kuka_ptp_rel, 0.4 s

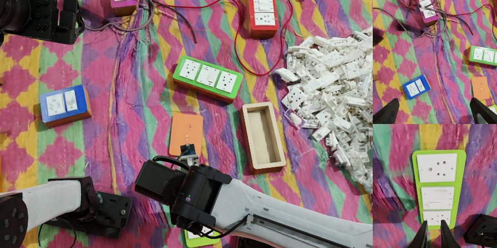R joints 77 80 51 -61 0 59, 45 -18 80, 0 0 -100, 32 -95 0, 19. L joints 13 77 99 -83 6 11, 279 277 323, 50 1 -87, 0 -100 -1, 94. Camera 12 -6 704, 32 6 -94, 19 -98 0

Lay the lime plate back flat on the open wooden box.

R: PTP_REL {A1 0.08, A2 0.03, A3 -0.08, A4 0.05, A5 0.00, A6 0.10}
R: GRIP(19.1)
L: GRIP(94.6)
